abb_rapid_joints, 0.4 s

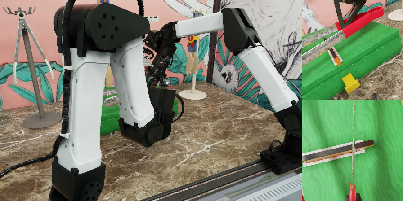R joints 24 132 120 -59 -24 -52, 450 -29 120, 10 49 -87, 98 -18 0, 3. L joints -62 103 24 64 -42 8, 274 22 102, 92 -32 -21, -37 -88 -29, 34. Camera -320 291 410, 84 -37 -38, -40 -91 0
T_ROB_R: MoveAbsJ [23.7,132.1,120.4,-59.3,-24.0,-51.8], vmax, fine, tool0;
T_ROB_R: g_MoveTo 3.2;
T_ROB_L: MoveAbsJ [-62.4,102.7,24.0,63.7,-42.5,8.0], vmax, fine, tool0;
T_ROB_L: g_MoveTo 34.0;

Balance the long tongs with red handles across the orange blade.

T_ROB_R: MoveAbsJ [23.9,134.0,121.9,-59.9,-22.8,-51.4], vmax, fine, tool0;
T_ROB_R: g_MoveTo 0.0;
T_ROB_L: g_MoveTo 34.3;
